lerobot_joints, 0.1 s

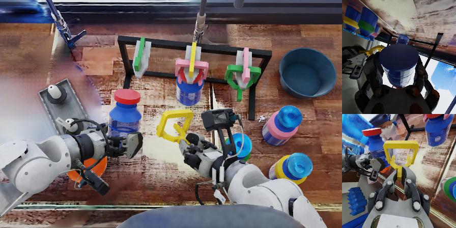R joints -69 -67 61 -136 -44 40 65, 387 -10 186, 62 61 -50, 33 -77 -55, 11. L joints 6 -18 4 -120 169 -2 20, 424 127 149, 46 -69 -56, 59 71 -39, 83. Camera 166 20 893, 38 0 -92, 0 -100 0
{"right_j1.pos": -69.1, "right_j2.pos": -66.8, "right_j3.pos": 61.4, "right_j4.pos": -135.8, "right_j5.pos": -43.7, "right_j6.pos": 40.4, "right_j7.pos": 64.7, "right_grip.pos": 9, "left_j1.pos": 6.2, "left_j2.pos": -17.6, "left_j3.pos": 3.8, "left_j4.pos": -120.0, "left_j5.pos": 169.2, "left_j6.pos": -2.3, "left_j7.pos": 20.1, "left_grip.pos": 69}

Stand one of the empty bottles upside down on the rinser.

{"right_j1.pos": -72.5, "right_j2.pos": -64.1, "right_j3.pos": 56.7, "right_j4.pos": -135.8, "right_j5.pos": -50.3, "right_j6.pos": 40.8, "right_j7.pos": 60.9, "right_grip.pos": 0, "left_j1.pos": 7.3, "left_j2.pos": -16.7, "left_j3.pos": 3.9, "left_j4.pos": -125.2, "left_j5.pos": 170.4, "left_j6.pos": -10.9, "left_j7.pos": 14.0, "left_grip.pos": 61}
